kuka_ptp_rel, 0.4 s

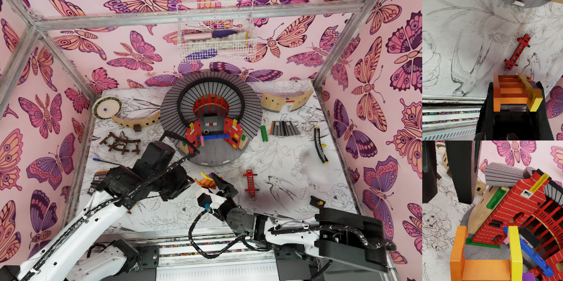R joints 73 88 24 55 43 -28, 218 10 165, 86 49 -15, 48 -69 55, 49. L joints -39 73 67 -55 18 -75, 204 73 215, 15 -54 -83, 48 -69 54, 15. Camera 25 7 869, 44 -2 -90, -6 -100 -1

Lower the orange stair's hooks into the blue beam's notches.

R: PTP_REL {A1 -0.97, A2 0.56, A3 -0.32, A4 -0.82, A5 1.96, A6 6.23}
R: GRIP(7.6)
L: PTP_REL {A1 -0.05, A2 -0.02, A3 0.01, A4 -0.08, A5 -0.01, A6 -0.04}
L: GRIP(13.9)
